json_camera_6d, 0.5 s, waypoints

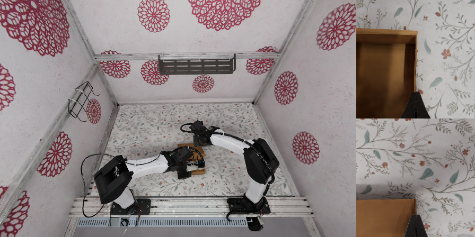R 141 147 926, 2 26 97, 100 -7 -1, 2. L 67 303 830, 49 51 70, 6 79 -61, 2. Camera 891, -2 -63 -78
{"right": {"position": [0.141, 0.147, 0.926], "rotation": [-0.064, -0.964, 0.259, 0.998, -0.069, -0.007], "gripper": 0.002}, "left": {"position": [0.067, 0.303, 0.830], "rotation": [0.868, -0.342, -0.359, 0.058, 0.788, -0.613], "gripper": 0.002}}

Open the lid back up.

{"right": {"position": [0.139, 0.146, 0.948], "rotation": [-0.081, -0.871, 0.484, 0.996, -0.088, 0.008], "gripper": 0.000}, "left": {"position": [0.067, 0.303, 0.830], "rotation": [0.869, -0.343, -0.357, 0.059, 0.788, -0.613], "gripper": 0.000}}
